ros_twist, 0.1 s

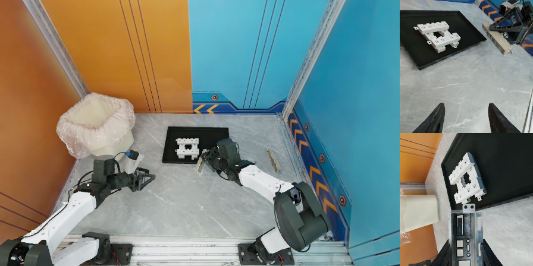R 354 -81 125, 57 55 -60, -27 -57 -78, 35. L 264 152 141, 45 -75 -48, -66 -64 39, 53. Camera -122 -57 871, 64 0 -77, 0 -100 0

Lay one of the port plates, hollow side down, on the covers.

right_twist: {linear: {x: 0.044, y: 0.052, z: 0.018}, angular: {x: 0.44, y: -0.15, z: 0.02}}
right_gripper: {position: 0.029}
left_twist: {linear: {x: 0.103, y: -0.074, z: 0.060}, angular: {x: -0.63, y: 0.29, z: 0.17}}
left_gripper: {position: 0.054}
